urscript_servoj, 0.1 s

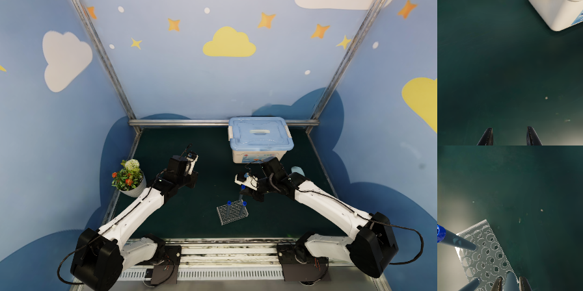R joints 33 72 51 -33 -29 -36, 219 -61 160, 15 70 -70, 98 -19 1, 13. L joints -24 67 45 -22 1 0, 308 162 161, 64 -30 -70, -43 -91 0, 29. Camera -119 50 884, 64 -1 -77, -1 -100 0
servoj([0.5841, 1.2645, 0.8878, -0.5726, -0.5135, -0.6353]) # right
rq_move(220) # right
servoj([-0.4227, 1.1673, 0.7884, -0.3812, 0.0136, 0.0068]) # left
rq_move(178) # left

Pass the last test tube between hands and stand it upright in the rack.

servoj([0.5852, 1.2837, 0.8415, -0.5165, -0.5173, -0.6320]) # right
rq_move(255) # right
rq_move(176) # left
